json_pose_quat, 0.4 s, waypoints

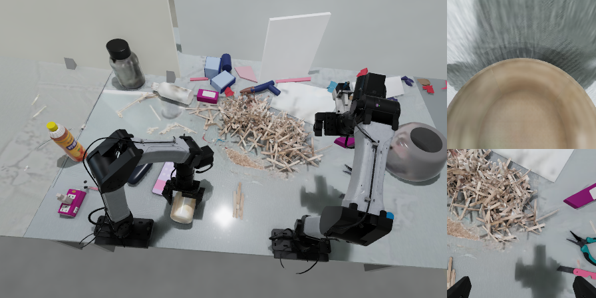R 280 -350 311, 46 2 -89, 3 -100 0, 95. L 95 111 53, -49 7 -87, -9 -100 -2, 94. Camera -190 -44 940, 51 3 -86, 7 -100 1
{"right": {"position": [0.280, -0.350, 0.311], "rotation": [0.005, -0.972, -0.016, -0.235], "gripper": 0.095}, "left": {"position": [0.095, 0.111, 0.053], "rotation": [0.023, -0.966, 0.041, 0.253], "gripper": 0.094}}

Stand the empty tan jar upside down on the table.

{"left": {"position": [0.090, 0.110, 0.048], "rotation": [0.004, -0.998, 0.044, 0.033], "gripper": 0.095}}
